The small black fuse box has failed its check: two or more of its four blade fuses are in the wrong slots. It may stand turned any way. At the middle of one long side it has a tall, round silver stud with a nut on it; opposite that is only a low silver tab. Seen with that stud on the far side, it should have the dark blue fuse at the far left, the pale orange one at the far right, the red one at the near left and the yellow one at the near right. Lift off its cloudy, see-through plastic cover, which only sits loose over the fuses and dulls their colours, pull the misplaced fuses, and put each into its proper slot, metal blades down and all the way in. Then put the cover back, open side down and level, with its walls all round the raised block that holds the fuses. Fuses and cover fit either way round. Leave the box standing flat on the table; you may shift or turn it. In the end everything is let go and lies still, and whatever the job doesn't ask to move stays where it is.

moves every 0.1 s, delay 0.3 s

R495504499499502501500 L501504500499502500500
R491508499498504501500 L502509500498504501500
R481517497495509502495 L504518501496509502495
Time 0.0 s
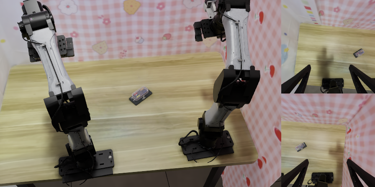C551 R561673454492589546598499519095 L425674429492589546598499519095

R473522495494514504495 L506524502494514503495
R469526494494518504491 L507525503494517504490
R470525494494521505494 L507525504495518504490
R475521496495522504500 L506522505496516503490
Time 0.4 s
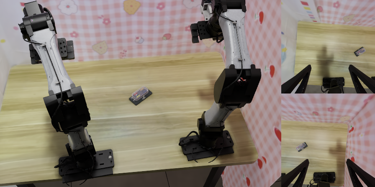C551 R555678454492591541599501516090 L425679428495591541599499514091

R476521497495523504494 L506523505495516503490
R474525498494523504495 L506523505495517503490
R475527498493522504500 L506523504495516503491
R474528497493522504494 L506524503495516503490
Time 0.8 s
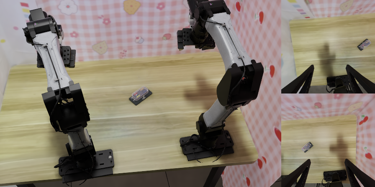C551 R544685451494593535600506501082 L427687429498593536600502499076

R473528497493523504495 L506524504495516503490
R474526496494521503500 L505523503495516503493
R473528497493521503494 L505524503494516504490
R472528496493522503495 L505525503494516504490
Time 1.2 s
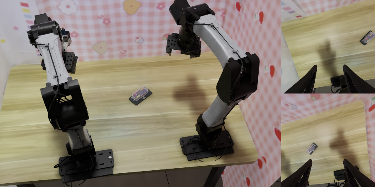C551 R534694450496596528598509484075 L429695429502595530599503484061

R474527496493520503500 L505524502494515504494
R473528495493520503494 L505525502494515503490
R472529494492521503495 L505525502494516503490
R472528493492519503500 L505524501494515503494
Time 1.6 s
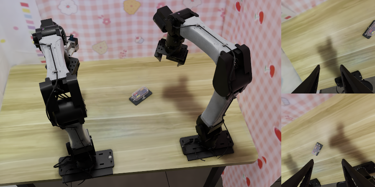C551 R524703448496598522594511467070 L431703430503597523595504469050

R470529492491520503494 L505525501493516503490
R469530492491520504495 L505526501493516503495
R471528491491519504500 L504525500493515503495
R470529491491518504494 L505526499493515503490
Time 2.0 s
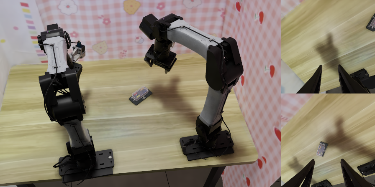C551 R514711448497599516587511451063 L433710431504599517590504456036

R471529490492517503495 L505525499493516503495
R472528489492516503500 L505524500493515503495
R478526488493513502500 L504522499494514503490
R485523488495510501500 L504519498494512503495
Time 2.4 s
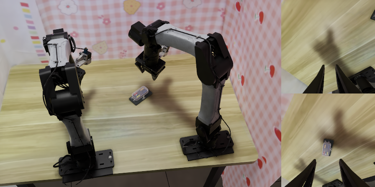C551 R504720446494599510577511437055 L434718431504599510583502444026

R490521488496507499500 L503516498495511502495
R493519488496505499500 L503514497495509501500
R495517489496504498500 L502512496495508501500
R499514491496503498500 L502509495496506501500
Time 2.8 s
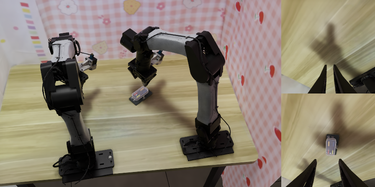C551 R497726444491599507570511429055 L436724432502600505575502434019

R500513491496502497500 L503508496496505501500
R501514490497501497500 L503508495496505501500
R501515488497501496500 L503509495495505500500
R502515488497501496500 L503510494495505500500
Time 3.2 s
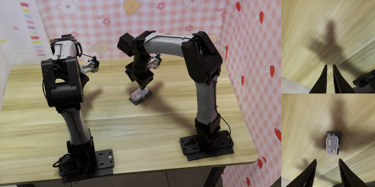C551 R495729443490599507568512427055 L436727433501600504572502430016

R502513490497501496500 L503508494495504500500
R504510492497501496500 L503506494496503500500
R505508493497500496500 L502504494496503500500
R506507493497500496500 L502503494496502500500
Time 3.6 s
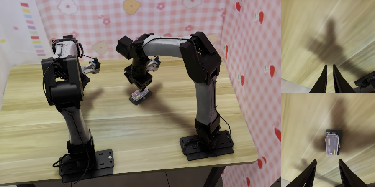C551 R494732442490599506568512427055 L436729433501600502570501428016

R506507492497500496500 L502503493496502500500
R506508492497500496500 L502503493496502500500
R506507493497500496500 L502503494497501500500
R505504495497500497500 L502502494497501499500
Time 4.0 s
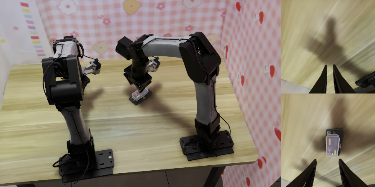C551 R493732442489599506567512427055 L436729433500600502569501427016

R504502497 L501501494
R503500498 L501500496
L501500498
hold
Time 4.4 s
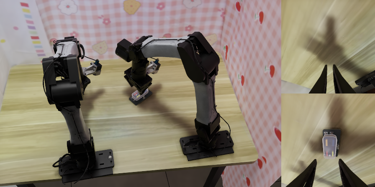C551 R495734440492600504568508427055 L436730432500600500568500426016

hold
hold
hold
R499504500499499499500
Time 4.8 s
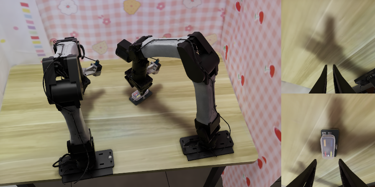C551 R495734440493600503568507427055 L437730431500600499568499426016

R498509500498499497500
R498514500497499496500
R497516501497499496500
R496513502498499497500
R495510503
R494505504
R493501504
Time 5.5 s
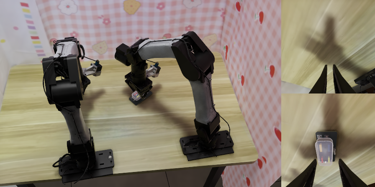C551 R496740439499600498568499427055 L437730431501600499568499426016

R493499504
R494498504
R494498504501499501495
R494498504501498501495
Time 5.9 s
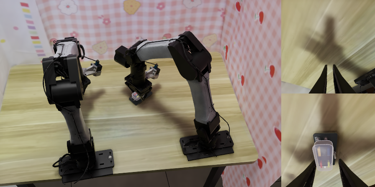C551 R496742439500600497568498427055 L437730432501600499568499426016

R494498503501499501490
R497499501501499501492
hold
hold
hold
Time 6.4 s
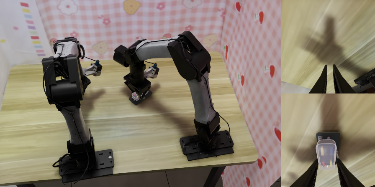C551 R495742439500600498568499427044 L437730432501600499568499426016

hold
R501499500500499500495
R501499500500499500495
R501499500500500500490
R501500500500500500490
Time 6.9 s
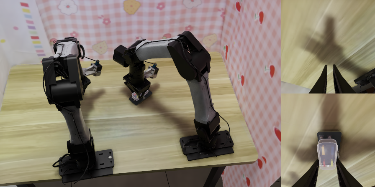C551 R494742440499600498568499427041 L437730432501600499568499426016

R501499500500500500490
R501500500500500500495
R500499500500500500495
R501499500500500500495
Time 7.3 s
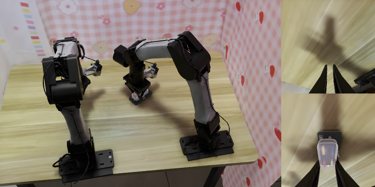C551 R494742440499600498569499427036 L437730432501600499568499426016

R501500500500500500505
R499488501502500502500
R498476502505500505500
R498464502507500508500 L505500501
R498455502508500510500 L511500502
R511461502507500507500 L524501504
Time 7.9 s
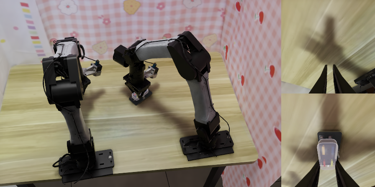C551 R494741440498600499569500428036 L437730432501600499568499426016

R524472503504500504500 L534501506
R537488505 L540501507500498501500
R546498508499501498500 L540501508500496501500
R547503508499500497500 L538500510501495501500
